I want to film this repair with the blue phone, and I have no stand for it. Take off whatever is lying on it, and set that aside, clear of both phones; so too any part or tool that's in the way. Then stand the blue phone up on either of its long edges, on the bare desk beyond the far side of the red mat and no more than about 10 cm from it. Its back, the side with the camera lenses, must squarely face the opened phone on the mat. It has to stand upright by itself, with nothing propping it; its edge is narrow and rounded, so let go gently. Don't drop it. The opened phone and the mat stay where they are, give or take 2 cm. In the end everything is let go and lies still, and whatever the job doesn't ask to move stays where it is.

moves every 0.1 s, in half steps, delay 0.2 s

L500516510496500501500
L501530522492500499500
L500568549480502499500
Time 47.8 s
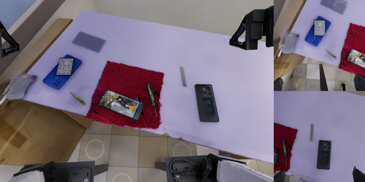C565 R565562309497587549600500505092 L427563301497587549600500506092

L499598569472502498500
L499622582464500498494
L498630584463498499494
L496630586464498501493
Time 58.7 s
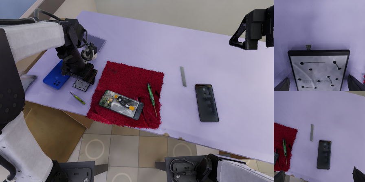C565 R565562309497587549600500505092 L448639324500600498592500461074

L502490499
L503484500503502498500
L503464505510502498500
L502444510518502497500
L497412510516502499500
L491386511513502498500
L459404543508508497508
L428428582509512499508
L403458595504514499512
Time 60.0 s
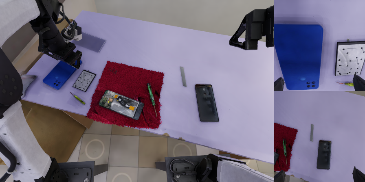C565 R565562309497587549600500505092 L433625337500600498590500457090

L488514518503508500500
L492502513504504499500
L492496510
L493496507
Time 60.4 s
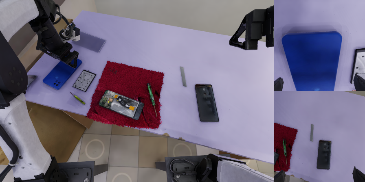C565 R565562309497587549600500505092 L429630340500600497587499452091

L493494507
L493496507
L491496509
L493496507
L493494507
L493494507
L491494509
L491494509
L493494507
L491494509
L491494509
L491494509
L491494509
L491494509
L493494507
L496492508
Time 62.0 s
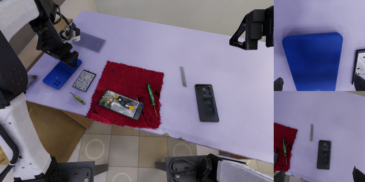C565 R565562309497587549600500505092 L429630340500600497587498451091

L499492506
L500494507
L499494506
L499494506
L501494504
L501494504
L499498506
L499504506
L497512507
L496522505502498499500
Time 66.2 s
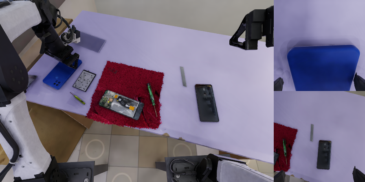C565 R565562309497587549600500505092 L427636343499600501588501452091

L506514484494498499500
L505508487
L505504487497498500500
L505498489
L503494490500498500500
L503488493
L504490492
L503490493
L503490493
L504488492
L503488493
L503490493
L503490493
L503490493
L503490493
L503488493
L503490493
L503490493
L503490493
L503490493
L503490493
L503490493
L504490495
L504490495
L504490495
L504490495
L504490495
L503488498
L501488502
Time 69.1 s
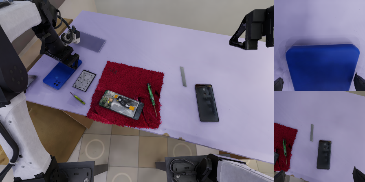C565 R565562309497587549600500505092 L427636343500600501588501452091

L501492502
hold
hold
hold
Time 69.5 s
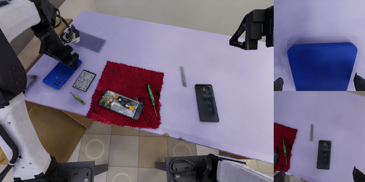C565 R565562309497587549600500505092 L427635343499600502588501453091

L504502499
L506504498
L506508498
L504510499497502500500
L504512502
L504516502
L503520500497500500500
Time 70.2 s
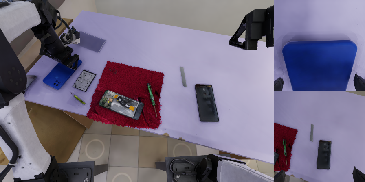C565 R565562309497587549600500505092 L428636342500600500588500453091

L502526499494500499500
L502524499
L503524500
L503524500
L503524500
L503524500
L503524500
L503522500
L501516502
L501506504
L499500506
L499500506
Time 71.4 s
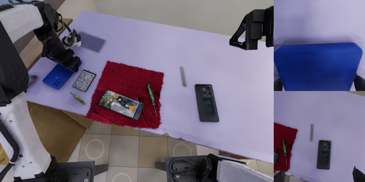C565 R565562309497587549600500505092 L428639341500600498588499453091

L500500507
L502500506
L499500506
L499500506
L499500506
L502500506
L502500506
L499500506
L499500506
L501500504
L502500506
L501500504
L499500506
L499500506
L499500506503500500469
L502500506503500500469
L501500504502500499478
L501500504502500499478
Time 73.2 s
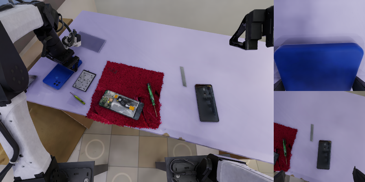C565 R565562309497587549600500505092 L428639341500600498588499453084

L501500504502500499478
L502500506
L502500506
L502484506
L502470506
L503430508
L505394511
L536386516510490486490
L567390519512478472490
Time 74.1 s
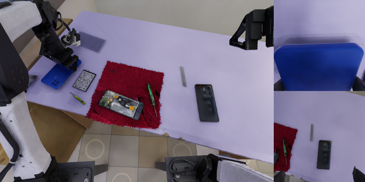C565 R565562309497587549600500505092 L428633339500600493588496453084

R485508506499496506500 L611406512511464453490
R468514510497492510500 L642414511510454441490
R430534522493484522486 L660414505509448433490
R395550535490476534486 L665406499507444427490
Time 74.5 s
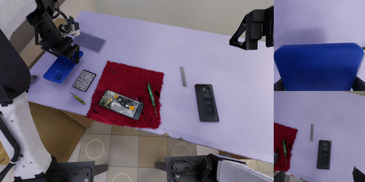C565 R564563309497587549600500506092 L437624340513599494592485463084

R368566541484472543480 L666404493505442423490
R356568542483470549487 L667406488501442421490
R349568540481470553482 L668408482496442417490
R346566535479470554488 L669406477492444415490
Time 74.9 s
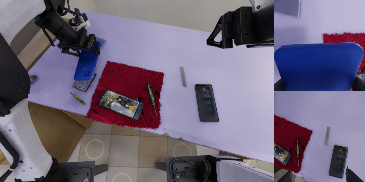C565 R550570315479587545597513519069 L460618342543590507590458486084

R356564528478472549485 L665404470486446414490
R368560521481474545491 L659406462481448413490
R399556512484484533500 L622436458474460428490
R424552507488490521500 L587468456468470444490
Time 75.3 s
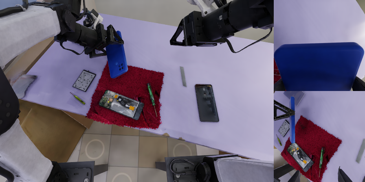C565 R528581324454582534587536533048 L485610344568567530570428502084

R448540500489496512500 L545492466473482465490
R464532498490498507500 L520496476482490478490
R477522494492500506500 L508480487492496486490
R484516494492500506500 L507472493500500490490
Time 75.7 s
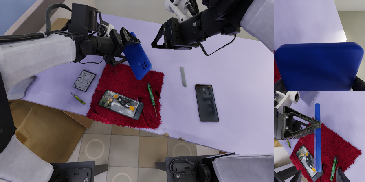C565 R517588327445578529582545536046 L499610340577553535549415520084

R488512494493500505500 L507470493504504492490
R488510494493498505500 L507470493504504492490
R488510494495498503500 L507470493505504494490
R488510494495498503500 L507470493505504494490
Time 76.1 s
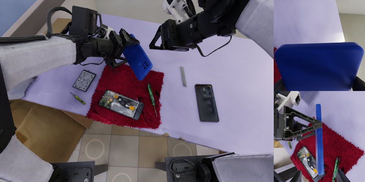C565 R516589327444578528582546535046 L499610340577553535546415525084

R488510494495498503500 L507470493507504493490
R488510494495498503500 L505470494507504493490
R488510494495498503500 L506470491505506494490
R488510494495496503500 L506470491505506494490
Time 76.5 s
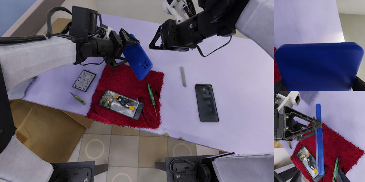C565 R516589327444578528582546535046 L499610340577552536546415525084

R492508496495498503500 L506470491505506494490
R493506497 L508470490505506494490
R495504496 L508470490505506494490
R496504498 L508470490505506494490
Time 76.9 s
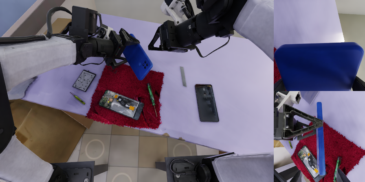C565 R515590326444578527581547535046 L499610340578552536546415525084

R496504498 L506470491505506494490
R496502498 L506470491505506494490
R496502498 L506470491505506494490
R496502498 L507472493505504494490
R496504498 L507472493507504495490
R496502498 L506472491505504494490
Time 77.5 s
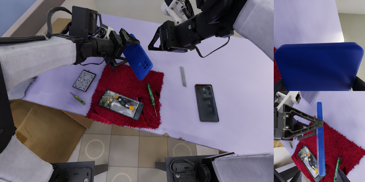C565 R515590326443578526581547534046 L499610340578552535546415525084

R496504498 L504472492507504495490
R496504498 L504472492507504495490
R496504498 L505472494507504495490
R496504498 L504472495507504495490
R497502500 L504470495507504495490
R492508503 L504470495507504495490
R489514505498498501500 L505470494507504495490
R480528514500496503500 L505472494507504495490
R472538520 L505472494507504495490
R467546519497496502500 L504470495507504495490
R465548517496496501500 L504470495507504495490
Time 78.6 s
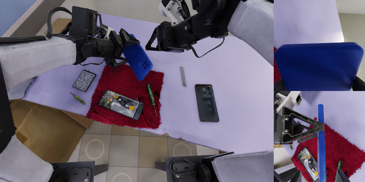C565 R513592328442577527580548536046 L499610340578552535546415525084

R467546516 L504470495507504495490
R469544512 L504470495507504495490
R474540508 L505470494507504495490
R479538508 L505472494507504495490
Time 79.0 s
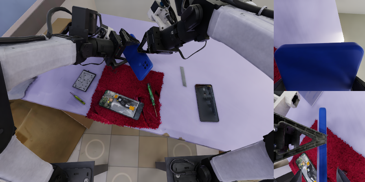C565 R506601332440576524578549538046 L499610340578552535546415525084

R486530508 L504478495505504497490
R493526507 L502484496
R499516506 L502488496
R503512505 L502486496
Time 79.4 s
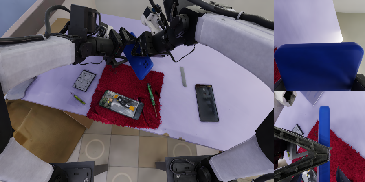C565 R502605333439576523578550538046 L499608339579551535545414523084

R505508504 L502488496
R506508505 L503488498
R506508505499502496460 L502488496
R506508505499502496460 L500488497
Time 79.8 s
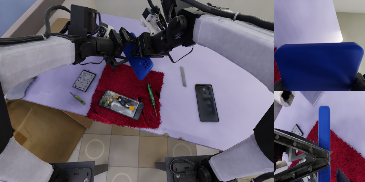C565 R502605333439576523578551538046 L499608339579550535545414523084

R506506505502502496477 L500488497
R501502502500500497488 L503488498
R501504502500500497487 L503488498
R501502502500500497487 L502488499
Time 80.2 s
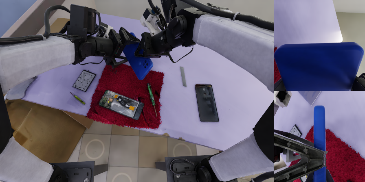C565 R502606333440577523578550536013 L499608339579551535545414524084

L502488499
L503488498
L503488498
L502488499
L502488499
L502488499
L502488499
L502488499
L502488499
L503488498
L502488499
L502488499
L502488499
L502488499
L502488499
L502488499
L504488499
L502490499
L503490498
R503502500 L503490498
R503502500 L503492498
L503492498
R503502500 L503490498
R503502500 L503492498
R503502500 L503492498
R503504500 L503490498503502498514
L503490498503502498510
L503492498503502498508
hold
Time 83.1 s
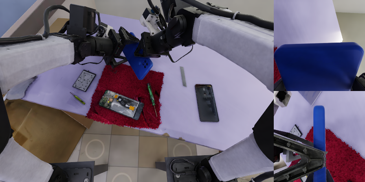C565 R502606333440577523578549537013 L499608339579550535545414523088

hold
R502500499497504502490
L496494498
L491490494
L475480488
L462468480
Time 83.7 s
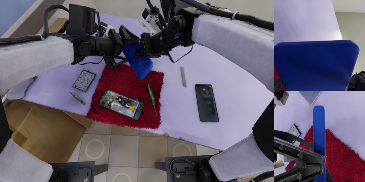C565 R502606333441577523578548539013 L499607339579550535545413522092

L435450477
R497490495499502506490 L411460477
R495484503503494505490 L395468483495496506500
R497484510508486501490 L395456490499496506500
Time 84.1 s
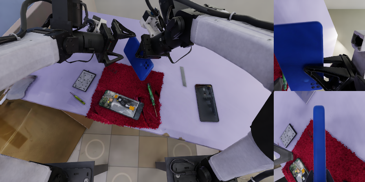C565 R503609334444579524581547536013 L493597334582546534542411519092

R500482527517468493490 L417458500506498505500
R501474546530452487490 L439470504509500506500
R499462569543438485490 L464496508503500505500
R507458576551430482490 L478514511499500506500
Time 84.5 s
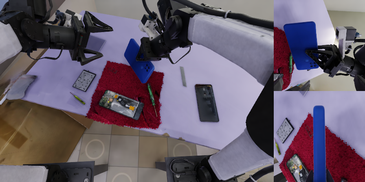C565 R503612333446582517580544541013 L478587329581547535542412522092

R509462579551426479490 L485522513495498506500
R512466577553422478490 L486524515493496507500
R510472574554420477490 L484526516492494506500
R512478570553418475490 L484528516492492506500
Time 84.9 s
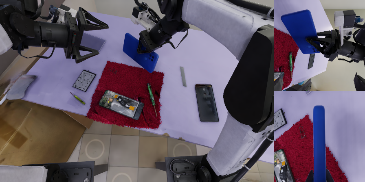C565 R505611342451586512567528569013 L477585329582545534542411517092

R509494558543438482490 L484530516490492507500
R507510549532456490490 L484530516489492505500
R506522533522476497490 L484530516489492505500
R502528528517486503490 L484530516490492507500
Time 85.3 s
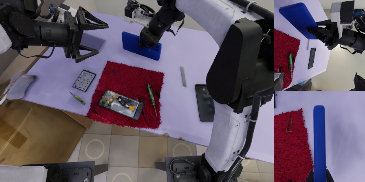C565 R506613350458590512541507591013 L477584329583545534542411516092

R503520515511492505490 L484530516490492507500
R504522499502494503490 L484530516490492507500
R501508502502496503490 L484530516489492505500
R501498504503496505490 L484530516489492505500
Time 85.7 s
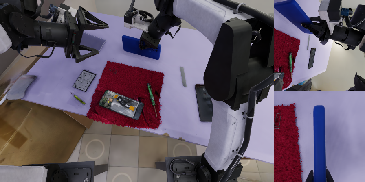C565 R507619353458590515535500594013 L477584329583545534542411516092

R501494504505496504490 L484530516490492507500
R499494506503496505490 L484530516490492507500
R501492504503496505490 L484528516490492507500
R501492504503496505490 L486528515489494505500
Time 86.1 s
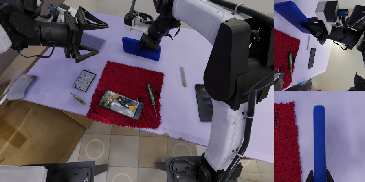C565 R507620353459590515534500594013 L477584329582545534542411516092

R501490504503496505490 L486528515489494505500
R501490504503498505490 L484528516492494506500
R501490504503498505490 L486530515492494506500
R501492504503498505490 L486532515490494507500
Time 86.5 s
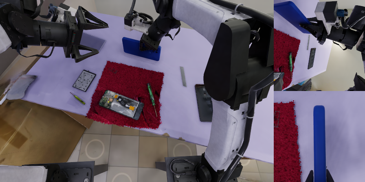C565 R507620353459590515534500594013 L477584329582545534542411516092

R501492504503498505490 L486532515489494505500
R499490506503498505490 L486532515489494505500
R499490506503498505490 L486532515489494505500
R499490506503498505490 L486530515489494505500
R499488506503498505490 L486530515489494505500
R499488506503498505490 L488528514492494506500
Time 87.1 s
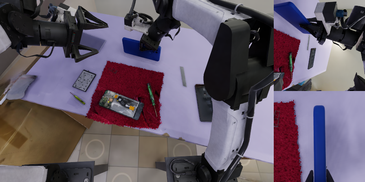C565 R507621353459590515534500594013 L476584329582545534542411517092

R499490506503498505490 L491524511493494505500
R499488506503498505490 L491524511493494505500
R499488506503498505490 L491524511493496505500
R499488506503498505490 L491524511493496505500
R499488506503498505490 L491524511493496505500
R499490506503498505490 L491524511493496505500
R499490506503498505490 L491524511493496505500
R499490506503498505490 L491524511493496505500
R498490504503496505490 L491524511493496505500
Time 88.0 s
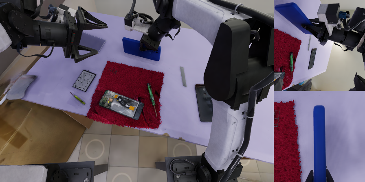C565 R507621353459590515534500594013 L476585329582546534542411518092

R498490504503496505490 L491520509495496503500
R495490503503498505490 L495512506
R495490503503498505490 L497506502
R495490503 L498504501
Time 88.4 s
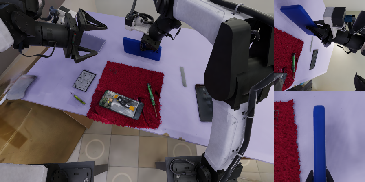C565 R507621353459590515534500594013 L475587330581548534543412520092

R496490501
R496490501
R496496501
R496502501
R497506500
